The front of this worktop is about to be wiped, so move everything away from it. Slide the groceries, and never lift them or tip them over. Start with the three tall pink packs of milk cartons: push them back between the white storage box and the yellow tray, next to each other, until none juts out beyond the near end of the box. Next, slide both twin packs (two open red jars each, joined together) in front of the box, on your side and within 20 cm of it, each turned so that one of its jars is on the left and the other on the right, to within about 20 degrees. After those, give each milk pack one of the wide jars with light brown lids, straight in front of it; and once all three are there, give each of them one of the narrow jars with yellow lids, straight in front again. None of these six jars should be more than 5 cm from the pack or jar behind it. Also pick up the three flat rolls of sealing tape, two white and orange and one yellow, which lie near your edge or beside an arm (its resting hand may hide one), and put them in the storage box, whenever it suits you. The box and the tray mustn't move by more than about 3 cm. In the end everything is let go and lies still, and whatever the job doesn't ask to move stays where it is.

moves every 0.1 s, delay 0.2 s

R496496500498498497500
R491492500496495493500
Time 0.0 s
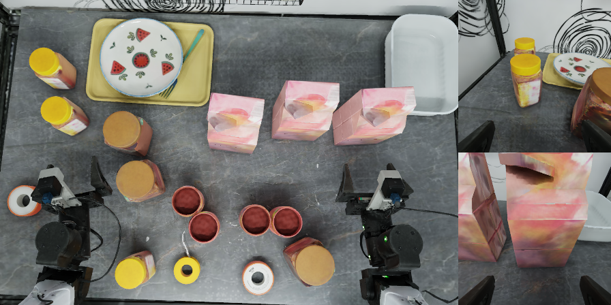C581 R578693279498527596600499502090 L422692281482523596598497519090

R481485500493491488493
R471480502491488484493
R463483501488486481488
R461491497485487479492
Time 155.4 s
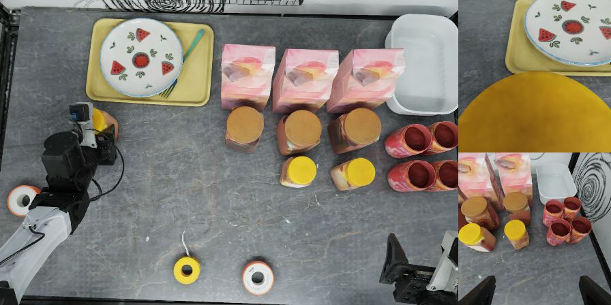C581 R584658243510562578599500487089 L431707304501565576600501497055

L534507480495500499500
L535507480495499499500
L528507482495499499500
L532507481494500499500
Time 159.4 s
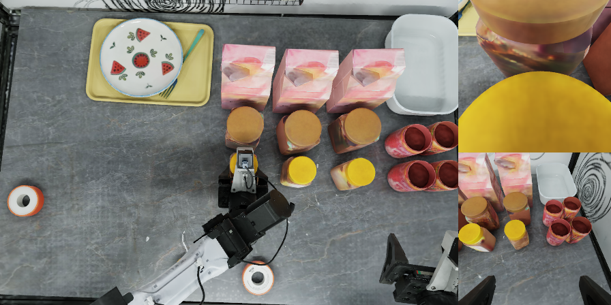C581 R584658243510562578599500487089 L512708280503567574600499497055

L500504496498501503500
L499504496498501503500
L498504497498501503500
L498504497498501503500
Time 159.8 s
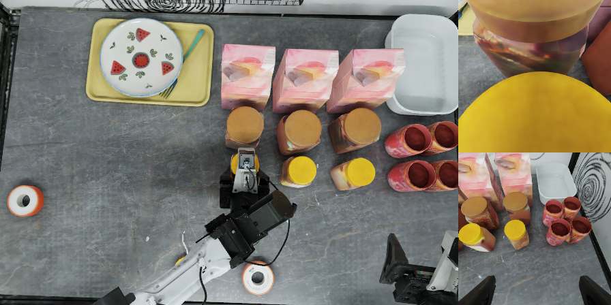C581 R584658243510562578599500487089 L513708280502567574600499498055

L498504497498501502500
L498504498
L499503498
L499503498
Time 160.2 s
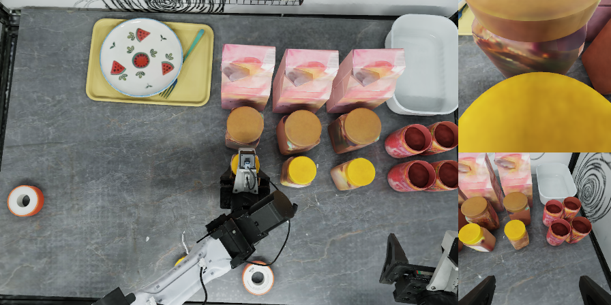C581 R584658243510562578599500487089 L513708280502567574600500498055

L499503498
L499503498
L499503498
L499503498
L499503498
L499503498
L499503498
L499503498
L499503499
L498503499
L498502499
L498502499
L500494503502499499527
L502486508505498497527
L502475503506497496516
L504462498507497495500
L504452490507497495500
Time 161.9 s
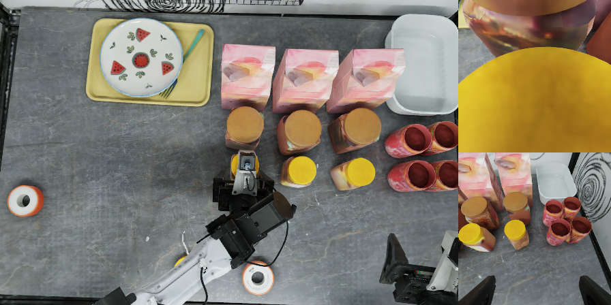C581 R584658243510562578599500487089 L512710278501570571600504496081

L504440486508496493500
L504430486509495491500
L502429487510494491500
L499430487510492492500
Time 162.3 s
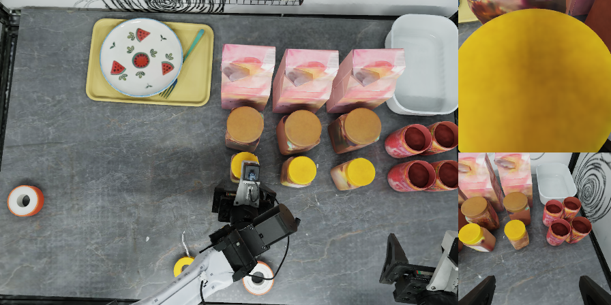C581 R584658243510562578599500487089 L512707270500573568599508491081

L496431486509491492500
L482438489509489492500
L469446493509487491500
L458454496509486492500
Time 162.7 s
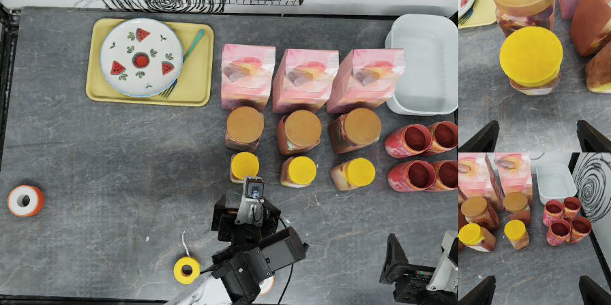C581 R584658243510562578599500487089 L512696261499574567599509491081

L467464501509488493500
L466470504509488493500
L463474507510488492500
L455474507510487491500
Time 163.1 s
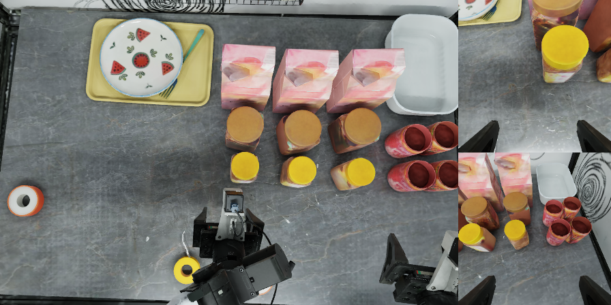C581 R584658243510562578599500487089 L502689255496575566600509496081

L466470510511488490500
L469470511512489490500
L467474510512489491500
L458478509511489492500
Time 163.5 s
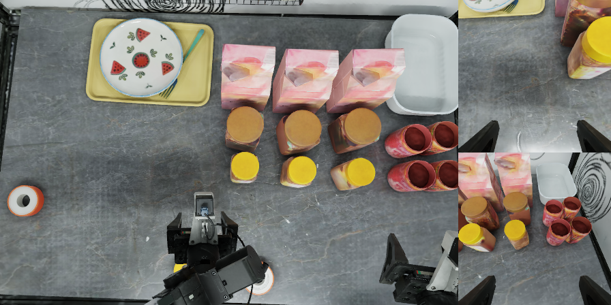C581 R584658243510562578599500487089 L489688253491576565599510502081

L469476512512490491500
L470476512512490491505
L468479511511491491505
L460481510511490492500
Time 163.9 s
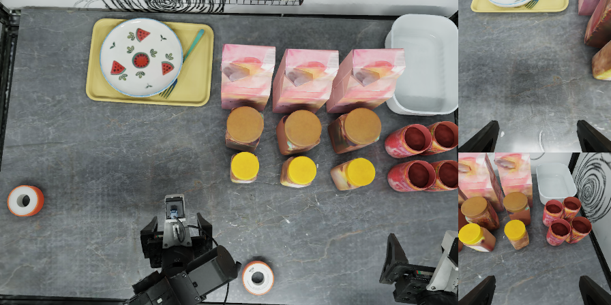C581 R584658243510562578599500487089 L477688252487576564599510508082

L471479512511492492500
L474480512511493491500
L471483511510494492500
L462485510510493492500
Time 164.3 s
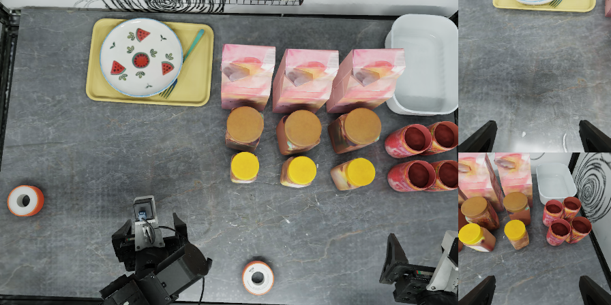C581 R584658243510562578599500487089 L464688252483575564598510514086

L473482511511494492500
L475482512511494493500
L472484513511494493500
L462486512510493494500
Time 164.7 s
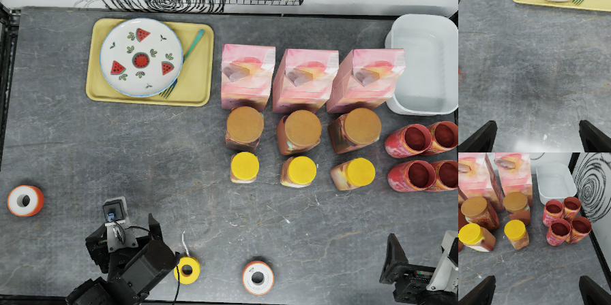C581 R584658243510562578599500487089 L452690251481576562598509519086

L472484512511495494500
L475483513511496494500
L472485514511496495500
L462486513511494495500
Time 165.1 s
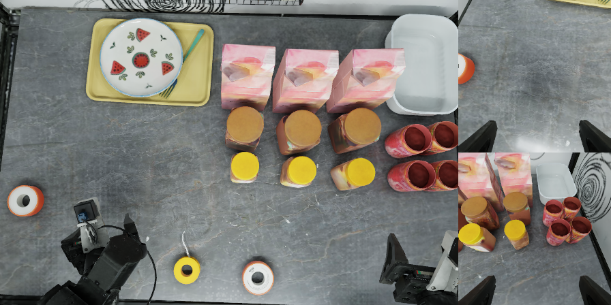C581 R584658243510562578599500487089 L441691250478577560597508525086

L472484514512496496500
L473483515513497496500
L470484517513497497500
L460485516513495498500
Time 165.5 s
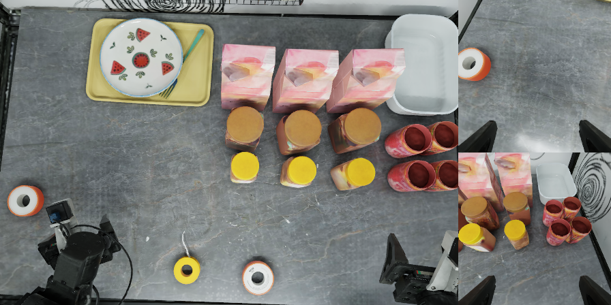C581 R584658243510562578599500487089 L429693249477579557595507530086

L471482518514497499500
L471482519514499500500
L467482520514498500500
L457483519514496501500
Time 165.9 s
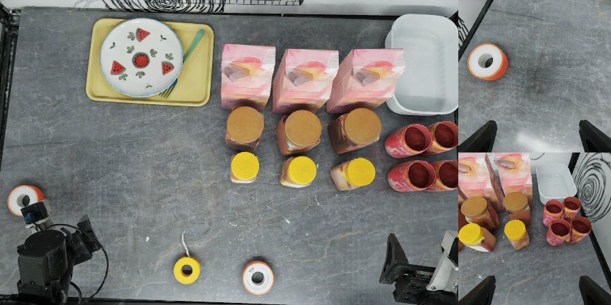C581 R584658243510562578599500487089 L418696248476581554594505535086

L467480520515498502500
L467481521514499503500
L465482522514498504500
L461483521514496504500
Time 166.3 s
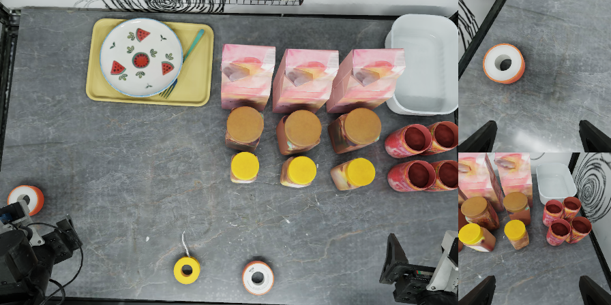C581 R584658243510562578599500487089 L408698248476582552592502539086

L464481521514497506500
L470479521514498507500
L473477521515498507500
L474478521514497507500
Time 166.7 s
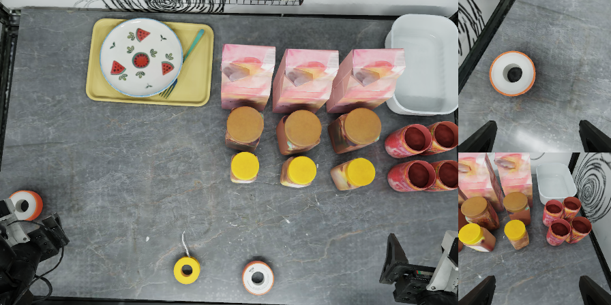C581 R584658243510562578599500487089 L400702249476583551591500542086

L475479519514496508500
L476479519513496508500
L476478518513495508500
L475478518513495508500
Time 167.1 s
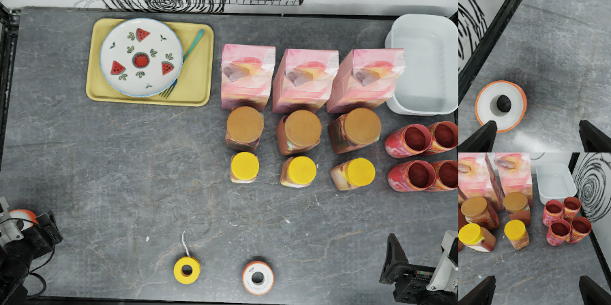C581 R584658243510562578599500487089 L397703250477582552591499542086

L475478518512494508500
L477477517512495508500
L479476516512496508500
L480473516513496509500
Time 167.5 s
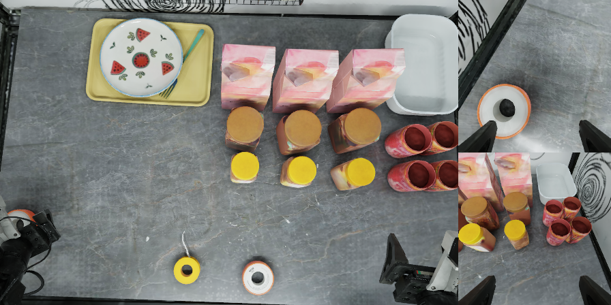C581 R584658243510562578599500487089 L395704250476583551590499544086

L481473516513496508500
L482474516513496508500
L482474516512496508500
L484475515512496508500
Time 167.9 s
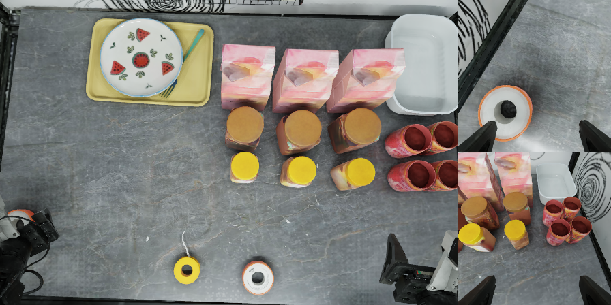C581 R584658243510562578599500487089 L394704251476582551590499544086

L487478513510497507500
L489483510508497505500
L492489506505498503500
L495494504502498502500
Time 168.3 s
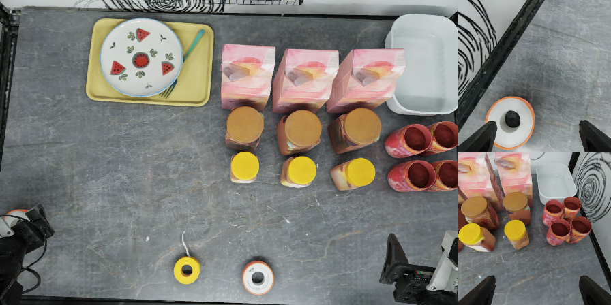C581 R584658243510562578599500487089 L392700254472577557589499545086

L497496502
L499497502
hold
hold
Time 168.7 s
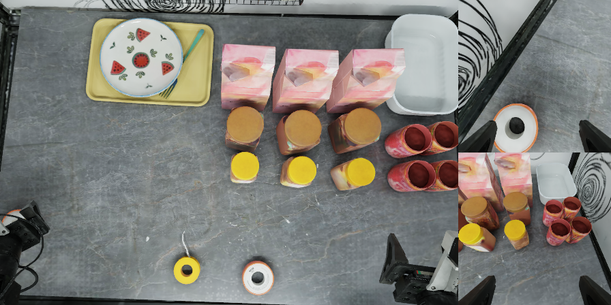C581 R584658243510562578599500487089 L390698255469574559588500547086

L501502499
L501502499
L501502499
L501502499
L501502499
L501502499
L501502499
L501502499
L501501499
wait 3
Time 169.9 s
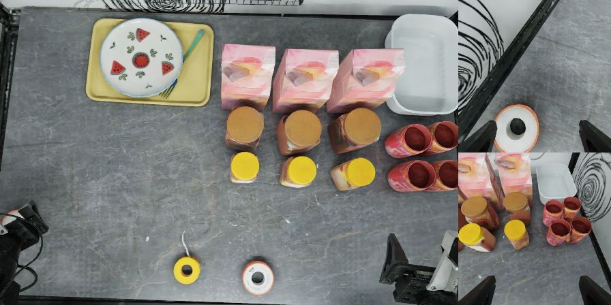C581 R584658243510562578599500487089 L389698255468574559588500547086

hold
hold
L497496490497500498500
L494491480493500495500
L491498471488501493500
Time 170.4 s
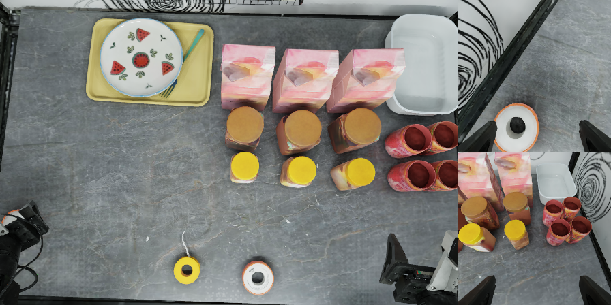C581 R584658243510562578599500487089 L390698254469575558588500547086

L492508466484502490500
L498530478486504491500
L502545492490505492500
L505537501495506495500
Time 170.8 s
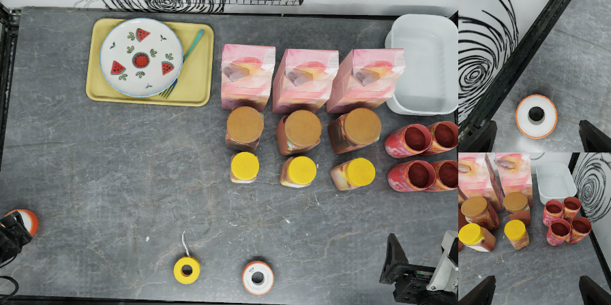C581 R584658243510562578599500487089 L383696248469581550586501551086

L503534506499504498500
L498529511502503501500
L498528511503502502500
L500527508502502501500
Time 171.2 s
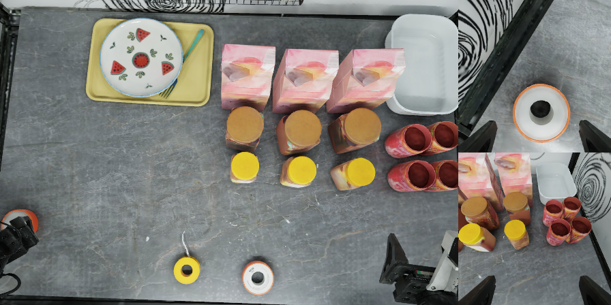C581 R584658243510562578599500487089 L383706246476587543587500549086

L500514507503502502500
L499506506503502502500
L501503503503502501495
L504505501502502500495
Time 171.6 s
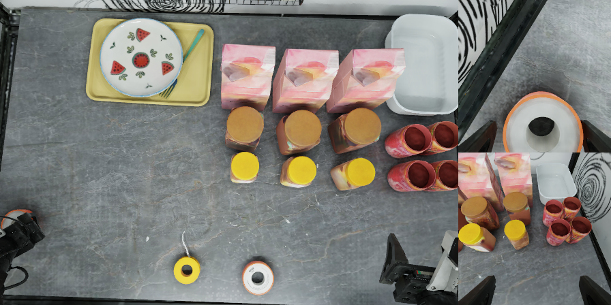C581 R584658243510562578599500487089 L382714248476587543587500549086

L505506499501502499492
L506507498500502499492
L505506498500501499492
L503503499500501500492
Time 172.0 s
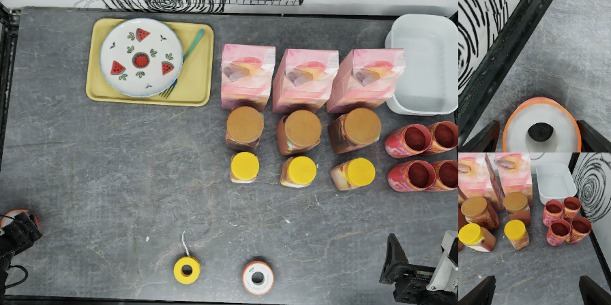C581 R584658243510562578599500487089 L382714249475586545588500548077

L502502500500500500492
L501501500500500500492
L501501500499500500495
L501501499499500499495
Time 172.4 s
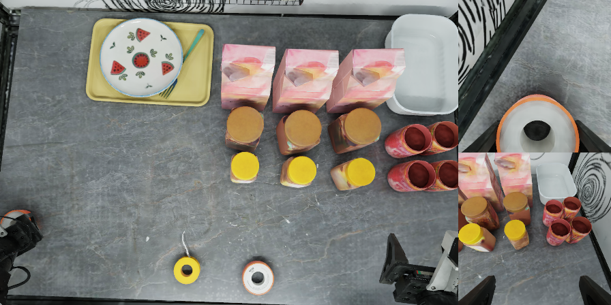C581 R584658243510562578599500487089 L383715249475585546588500548071

L503488495499500499506
L505476490
L508462486
L507452487
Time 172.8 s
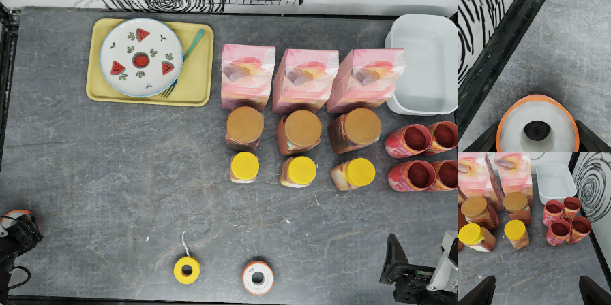C581 R584658243510562578599500487089 L384714248476586545588499548071

L505465491
L505483491
L504497492497500497500
L502498495
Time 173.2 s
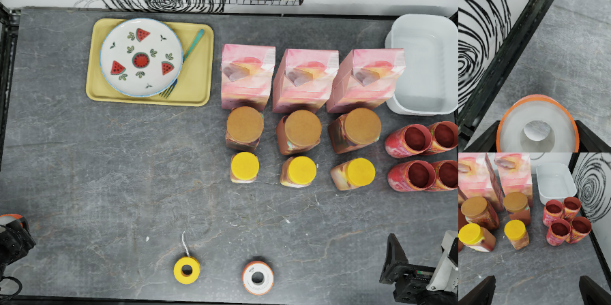C581 R584658243510562578599500487089 L385703246475584548588500547071

L499495498
L497494499
L497493500
L497493502
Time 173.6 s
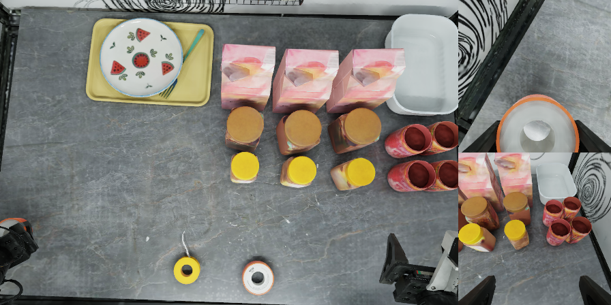C581 R584658243510562578599500487089 L387704244477587545589499546071

L498494502
L498496502
L499498501
hold
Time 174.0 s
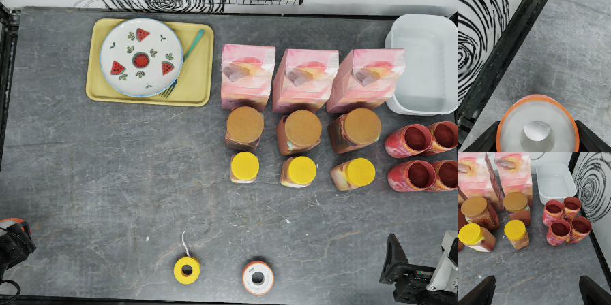C581 R584658243510562578599500487089 L386702244477586545588499547071

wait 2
L512495500
L525489500
L537488500
L542492497498497499500
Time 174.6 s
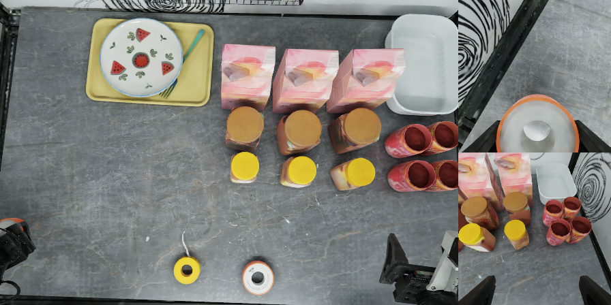C581 R584658243510562578599500487089 L387701245477585546589499546071

L542498493496494498500
L527504490495492498500
L525504489496491499500
L526503490496490500500
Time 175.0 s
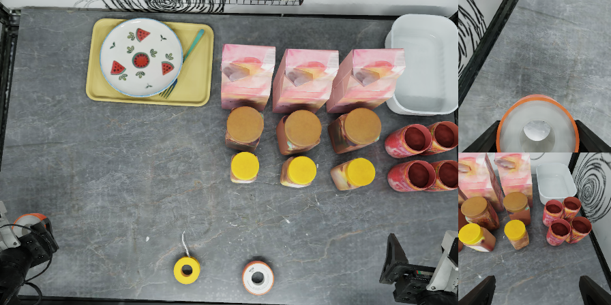C581 R584658243510562578599500487089 L402696247480584550592498539071

L535501492497492501500
L523502492497491501500
L519500493498489502500
L521498494499488502500
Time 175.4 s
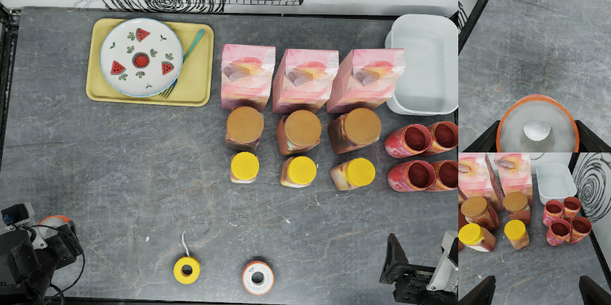C581 R584658243510562578599500487089 L415696246482586548593498538071

L531497496499491503500
L519498496499490503500
L516500496499488504500
L519501495500488504500
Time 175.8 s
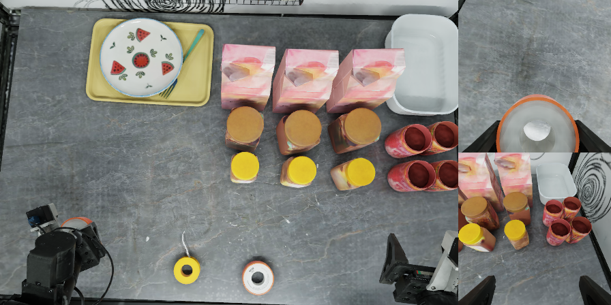C581 R584658243510562578599500487089 L427694245483586548593497537071

L530498496501491504500
L518497498502491504500
L516498499502489504500
L519499498502490505500
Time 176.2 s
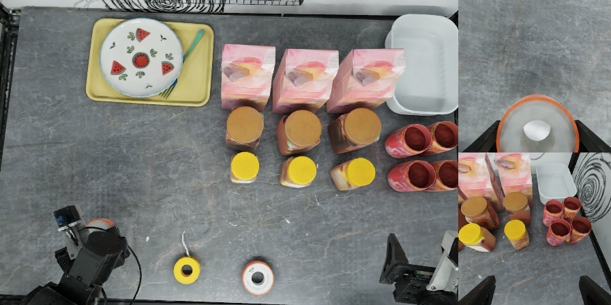C581 R584658243510562578599500487089 L438694244482587546592498539071

L530499499501493505500
L519499499502493505500
L516498500502492505500
L519499499502493506500
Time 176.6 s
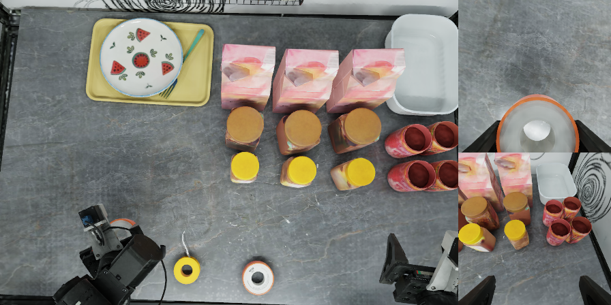C581 R584658243510562578599500487089 L450694244482587545591498541071

L528499500502494507500
L518501499502495506500
L516501499502494506500
L518501499502494507500
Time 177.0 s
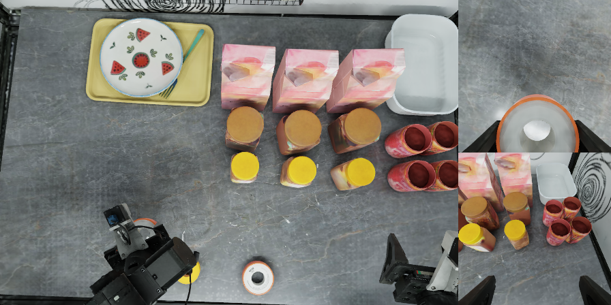C581 R584658243510562578599500487089 L461693244482588545590497543071

L528501501502495508500
L519502499502497507500
L516502499502496507500
L517502500502496508500
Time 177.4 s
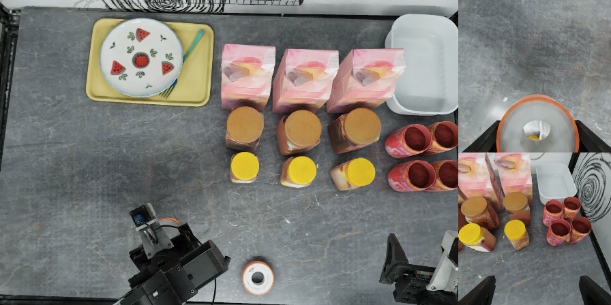C581 R584658243510562578599500487089 L473693244482588544589496544071

L527504502502497508500
L517505500502498509500
L514506499502497509500
L516506500502497509500
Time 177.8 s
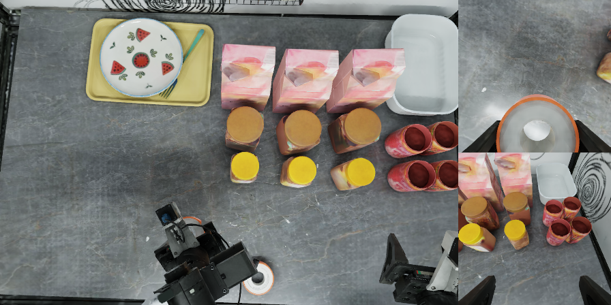C581 R584658243510562578599500487089 L483693245482588544589496546071

L527508502502498509500
L516509500502498509500
L513513501502498510500
L513516503502498510500
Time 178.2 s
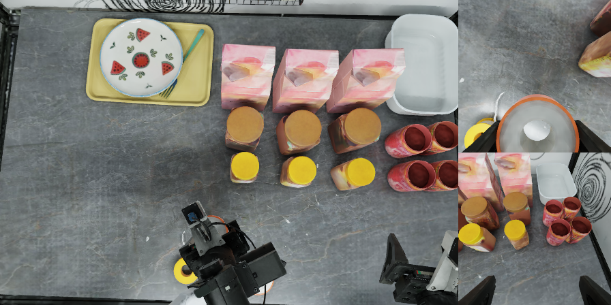C581 R584658243510562578599500487089 L494694245482588544589495546071

L522520505502499510500
L513531507502499509500
L500540509502499510500
L488541510502499509500
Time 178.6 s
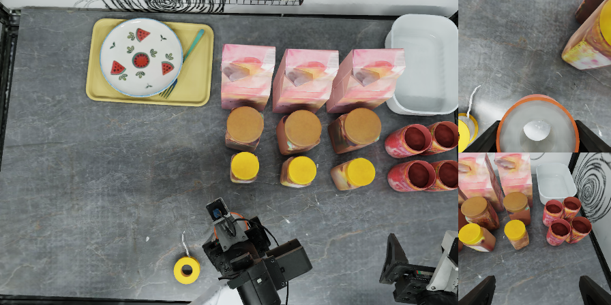C581 R584658243510562578599500487089 L506698247481588544588496547071

L486541510503499508500
L483537511503499508500
L484532511503500508500
L486523507503501508500
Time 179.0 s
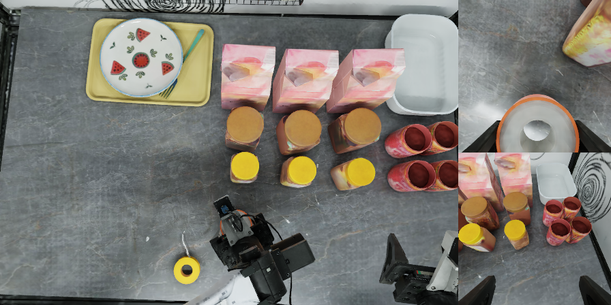C581 R584658243510562578599500487089 L507708248480588543588497547071

L487516504502501508500
L486512502502501509500
L485511501502500509500
L484511500502500510514
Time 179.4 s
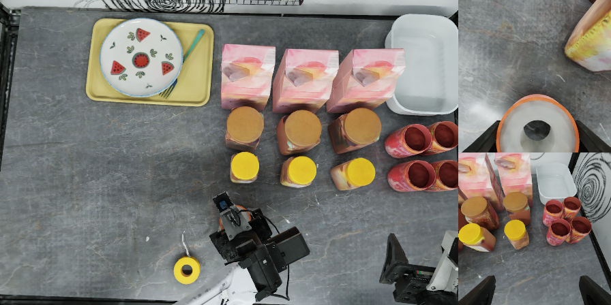C581 R584658243510562578599500487089 L507712251481588544588495547071

L483512500502500510510
L485511499501500509505
L488507499500500507500
L493502499500500504500
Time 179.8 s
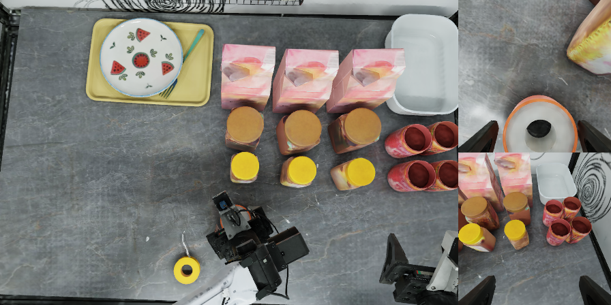C581 R584658243510562578599500487089 L506714251478587545588497547082

L496499499
L497500498
L498490493
L498481489
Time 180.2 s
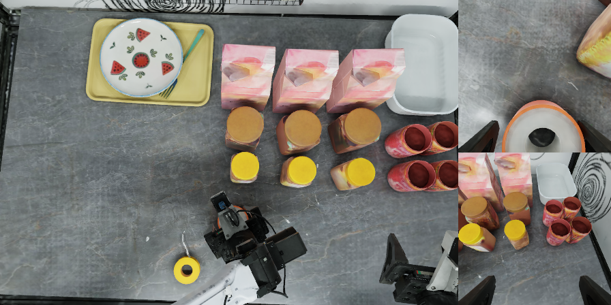C581 R584658243510562578599500487089 L504715251475585546588500547081

L501471486
L506461487
L510462491502499495500
L510468495502499494500
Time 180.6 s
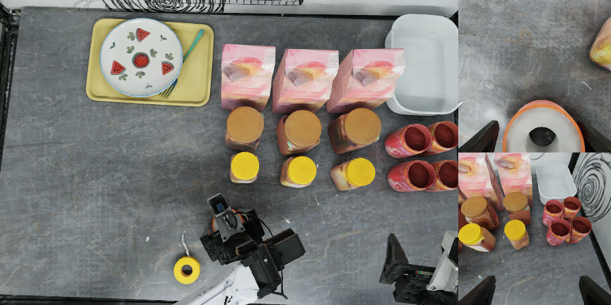C581 R584658243510562578599500487089 L501714249470585544588507547081

L505479497502499495500
L504484498502499495500
L506485499502499495500
L506485499502499494500
